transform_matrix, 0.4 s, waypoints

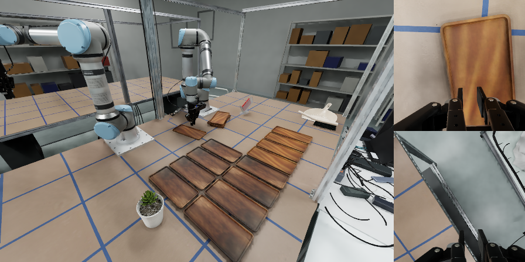R -286 -799 349, 0 -1 -100, -86 50 -1, 22. L 223 22 71, 0 0 -100, 7 -100 0, 22. Camera 958 -691 592, -61 62 -50, 72 70 0
right matrix: -0.505 -0.863 0.003 -0.286 -0.863 0.505 -0.014 -0.799 0.011 -0.010 -1.000 0.349; gripper: 0.022
left matrix: 0.997 0.071 -0.001 0.223 0.071 -0.997 0.003 0.022 -0.001 -0.003 -1.000 0.071; gripper: 0.022

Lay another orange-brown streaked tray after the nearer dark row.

right matrix: -0.505 -0.863 0.003 -0.286 -0.863 0.505 -0.014 -0.798 0.011 -0.010 -1.000 0.349
left matrix: 0.983 0.182 0.002 0.214 0.182 -0.983 0.001 0.051 0.002 0.000 -1.000 0.039
